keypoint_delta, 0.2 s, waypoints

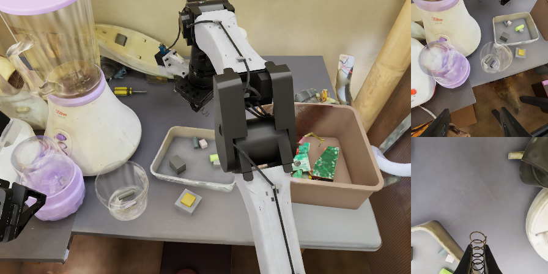R -17 603 566, -11 99 11, 62 -2 79, 14. L -254 450 255, 24 77 60, 94 -2 -34, 59. Camera 665, 0 78 62, 100 0 0

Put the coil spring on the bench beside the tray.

R500540507500500499496502490 L501501499499499501499499501
